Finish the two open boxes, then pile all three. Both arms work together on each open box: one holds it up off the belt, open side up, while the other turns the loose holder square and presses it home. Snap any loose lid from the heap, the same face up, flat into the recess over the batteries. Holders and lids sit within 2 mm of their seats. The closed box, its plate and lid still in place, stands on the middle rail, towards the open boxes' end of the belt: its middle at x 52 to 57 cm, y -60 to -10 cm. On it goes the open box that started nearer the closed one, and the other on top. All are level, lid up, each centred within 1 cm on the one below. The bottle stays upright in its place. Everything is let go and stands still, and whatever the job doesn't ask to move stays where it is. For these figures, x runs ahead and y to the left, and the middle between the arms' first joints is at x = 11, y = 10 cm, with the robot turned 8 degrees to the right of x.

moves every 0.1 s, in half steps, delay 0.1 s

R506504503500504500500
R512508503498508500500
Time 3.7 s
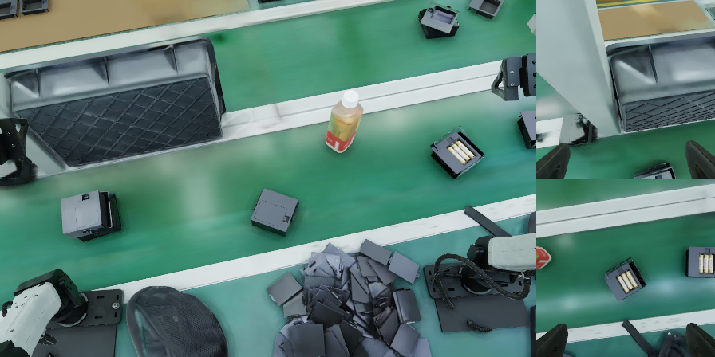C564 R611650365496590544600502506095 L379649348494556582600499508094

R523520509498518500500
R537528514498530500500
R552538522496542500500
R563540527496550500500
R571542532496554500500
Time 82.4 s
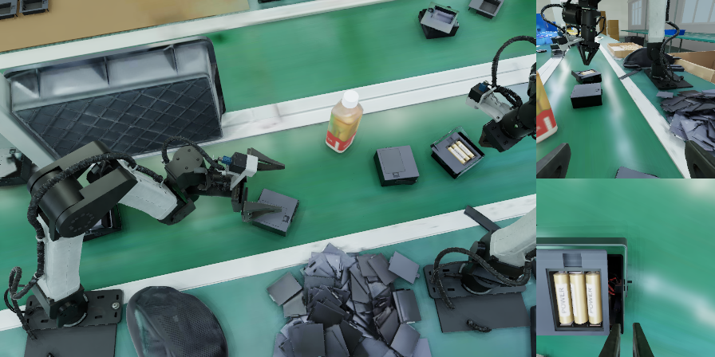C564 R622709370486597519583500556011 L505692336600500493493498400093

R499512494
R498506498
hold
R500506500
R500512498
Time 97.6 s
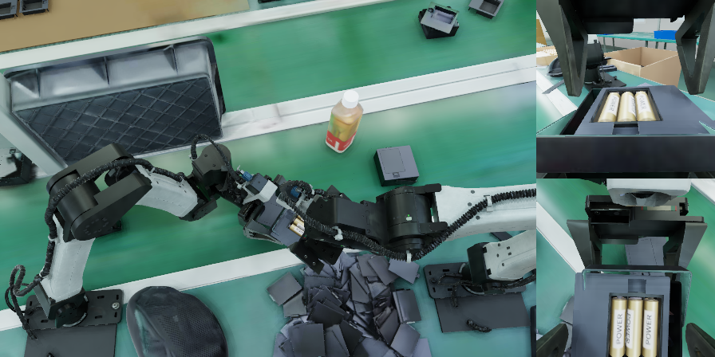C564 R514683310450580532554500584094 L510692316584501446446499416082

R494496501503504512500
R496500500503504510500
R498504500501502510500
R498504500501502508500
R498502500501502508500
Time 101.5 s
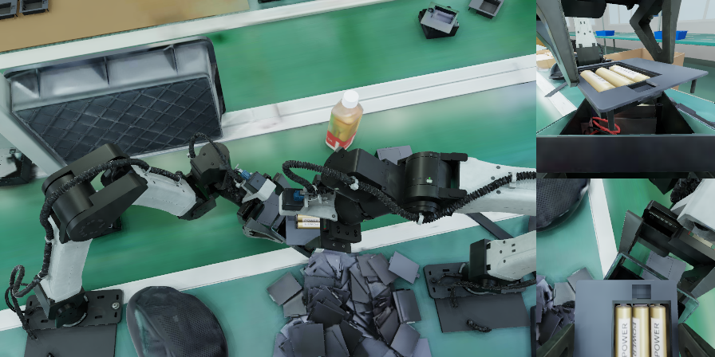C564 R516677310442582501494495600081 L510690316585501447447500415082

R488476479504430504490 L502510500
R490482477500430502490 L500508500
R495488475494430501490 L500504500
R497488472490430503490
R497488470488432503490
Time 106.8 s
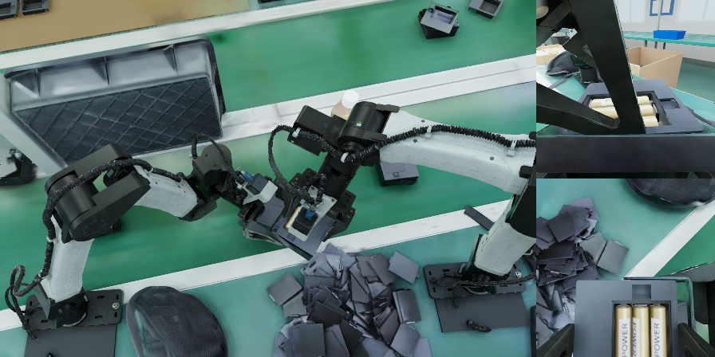C564 R515685311463582456416491553081 L510692315584502446446498416082

R495524508516504500490 L502496504
R497524508514504498490 L502496502
R497524508514504498490 L502496502
R497522508512504497490 L502496502
R497522508512504497490 L502496504
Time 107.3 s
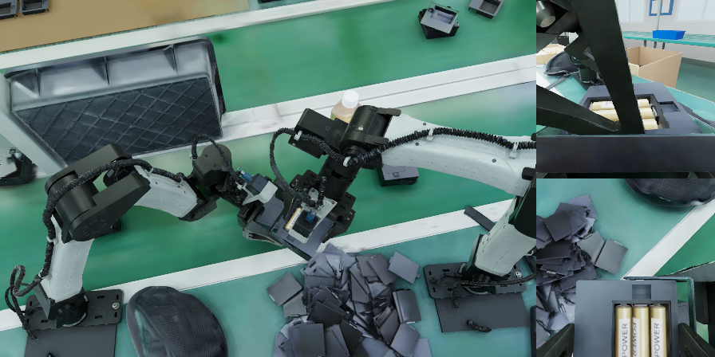C564 R515685310462581457416489554081 L510692315584502446446498416082

R497522508514504498490 L502494502
R497522508515504496490 L502494502
R499520510513504495490 L502494502
R499520512513502495490 L504492502
R499520512512502497490 L504492502
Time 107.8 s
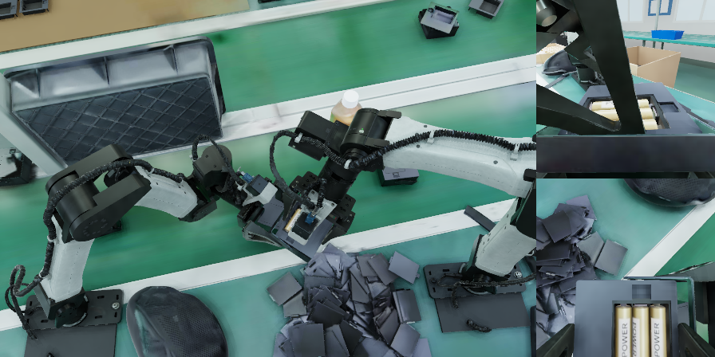C564 R515685310461582457417489554081 L510692315583502445445497417082

R499520512512502497514 L504492502
R499518512512502497510 L502492504
R499518512511502495506 L502492504
R497508512508502499500
R497504510 L500504500
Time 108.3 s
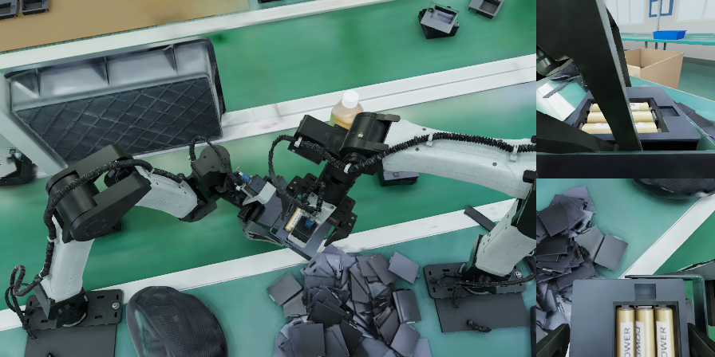C564 R515688311463584461417488554090 L510691315584500446446502416082

R497502506 L498506498495502506490
R495500506 L498506498495502506490
R496494504 L498506498495502506490
R498490502 L500506498495502506490
R496476502 L500506498
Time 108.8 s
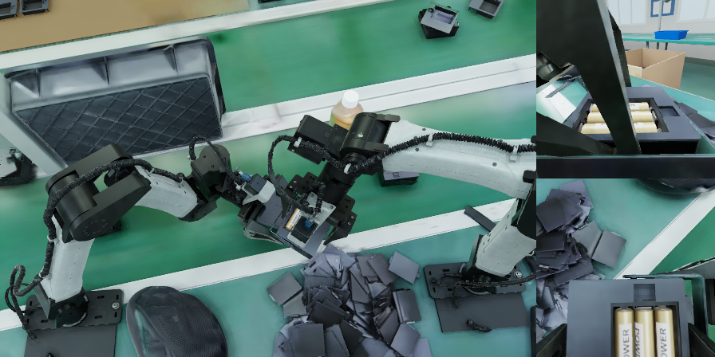C564 R515688311463585462417488554090 L511691316585500447447501415082

R496462500 L498504498
R496448500 L498502498
R496442496498502500500 L498502496
R499448492498504496500 L498502502500496500490
R497454488497506492500 L497504508500492500490
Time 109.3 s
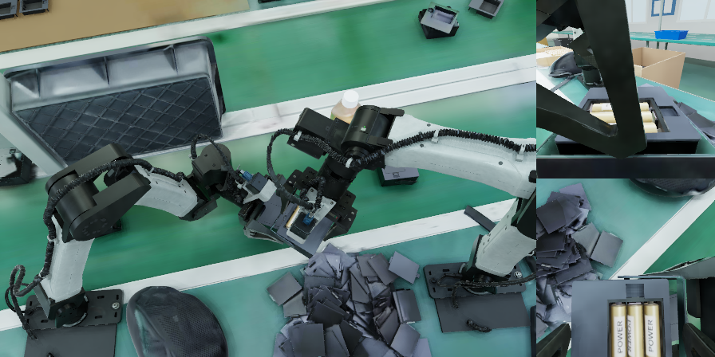C564 R513682313461585465418485555089 L511691316585501447447499415082

R502470480496510485500 L495506524500480500490
R511486475494512479500 L494508536500470502490
R515494473492514477500 L492510553500458502490
R515494473492516477500 L491504569502448500490
R513496473492516479500 L491496582504442498490
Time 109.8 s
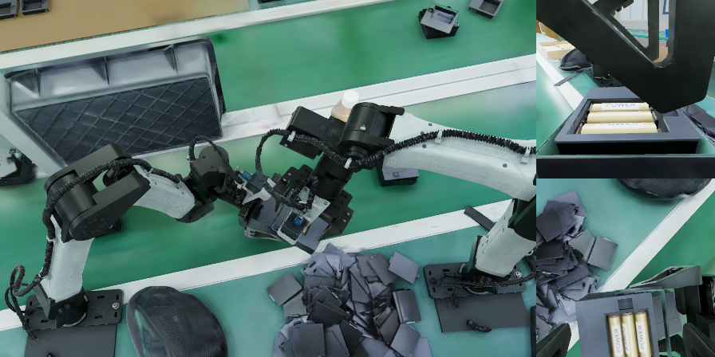C564 R512679310464588468420489559089 L510694321591503458458496409082

R511500471492516479500 L493490584506438497490
R510506467490518479500 L493484582507436495490
R508510467490518479500 L493480582507436495490
R508520463488520479500 L493476580507436493490
R506528462486522480500 L494472578507436493490
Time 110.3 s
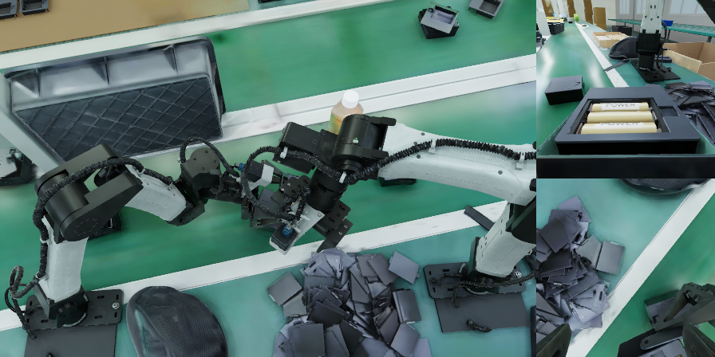C564 R512680306469590469424496565089 L510696332599507488488495401082

R502546458484522480473 L493470570507436491490
R497560457482524480473 L491468563507436491490
R484570458482524484486 L492466551507438489490
R476576459481524488500 L491464547507440489490
R477556467483520494500 L488462541507450487490
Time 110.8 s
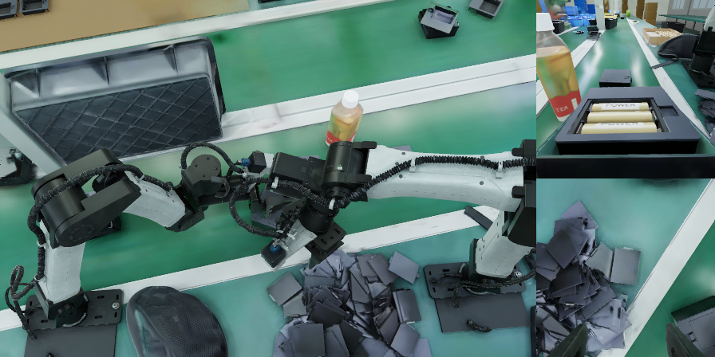C564 R512691299476591466433509573063 L510697343597510522522497403082

R475550469482518498500 L484460537509452487490
R473544471482516500500 L482460532507456487490
R475544469482512500500 L483458526508458485490
R481538470482510500500 L484458520508466485490
R485528472484508500500 L482460520508466485490
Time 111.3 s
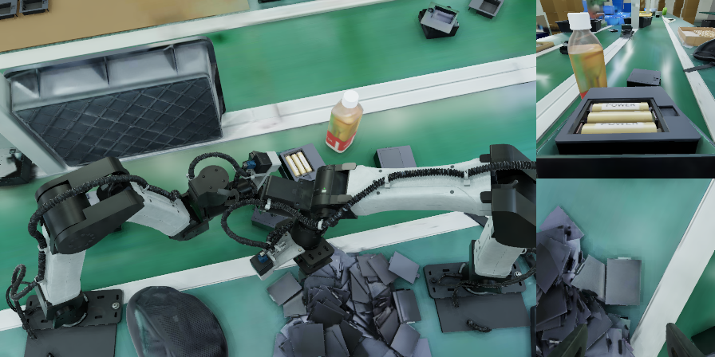C564 R509703296475590465441515579063 L511697347589511543544499410082

R487520474484506502500 L482458518508468485490
R487518474486504502500 L484458514508468485490
R493520475486502500500 L485458510508472485490
R495518475486502499500 L487458511508474483490
R496514477486502499500 L485458512508476483490
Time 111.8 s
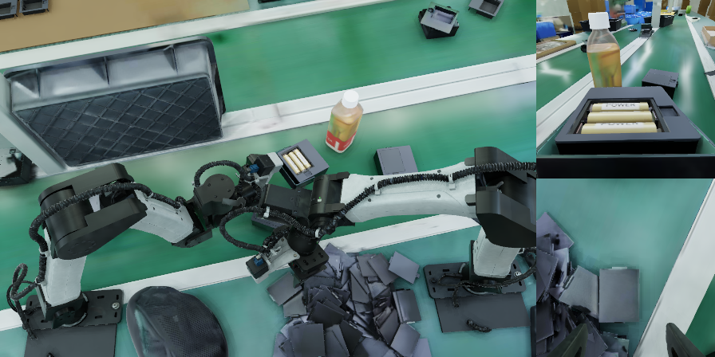C564 R506709294472589463444516581063 L510697349582511557557501418082

R498512478486500499500 L487458513508470483490
R500514478488500499500 L487458511508464483490
R502510478488498499500 L489458509508464483490
R502506478488498499500 L489458511506468481490
R502500480488498497500 L488460517506476481490
